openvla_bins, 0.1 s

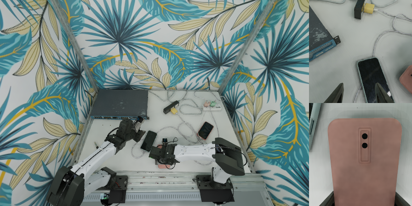R 59 357 821, -7 42 90, 100 2 7, 74. L -85 177 836, 49 -4 87, 79 45 -43, 45. Camera 897, 1 -62 -78

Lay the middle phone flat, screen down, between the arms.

128 129 129 128 128 128 163 128 128 128 130 127 129 108
